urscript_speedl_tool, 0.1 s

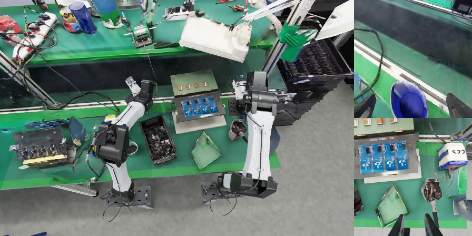R 226 675 404, -5 89 45, 100 1 9, 29. L -248 835 594, -50 57 66, 80 1 60, 94. Camera 980, -2 88 47, 100 2 0

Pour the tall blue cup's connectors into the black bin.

speedl(in_tool([0.000, 0.000, 0.000, 0.00, 0.00, 0.00]), a=5) # right
rq_move(175) # right
speedl(in_tool([0.042, 0.009, -0.016, -0.05, 0.06, -0.08]), a=5) # left
rq_move(0) # left
